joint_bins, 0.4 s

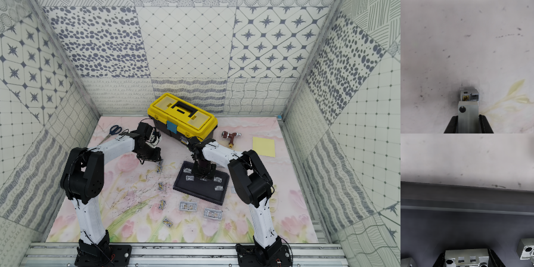R joints 34 121 88 -58 0 47, 320 -81 23, -2 0 -100, -22 -98 0, 35. L joints -15 115 81 -38 10 -3, 414 156 42, 21 -28 -94, -28 -94 21, 20. Camera -109 -63 886, 63 0 -77, 0 -100 0

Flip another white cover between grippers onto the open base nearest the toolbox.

128 128 128 128 128 128 83 128 128 128 128 128 128 22
